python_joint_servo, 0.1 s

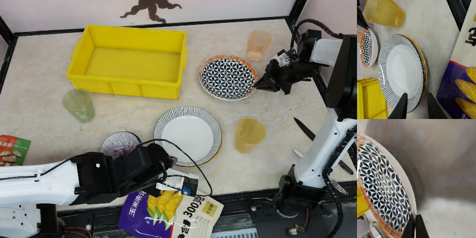R joints -18 109 68 -39 -37 14, 377 -325 44, 30 53 -79, -38 -69 -61, 4. L joints -79 73 36 -11 -15 46, 113 -10 94, 39 -58 -72, -74 27 -62, 25. Camera -117 -1 715, 50 -6 -86, -11 -99 0
right.servo_j([-0.311, 1.905, 1.192, -0.688, -0.649, 0.243])
right.gripper.move(0.004)
left.servo_j([-1.374, 1.278, 0.630, -0.190, -0.256, 0.805])
left.gripper.move(0.025)

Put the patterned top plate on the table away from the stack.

right.servo_j([-0.311, 1.906, 1.195, -0.694, -0.638, 0.242])
right.gripper.move(0.026)
left.servo_j([-1.371, 1.298, 0.625, -0.167, -0.252, 0.806])
left.gripper.move(0.026)
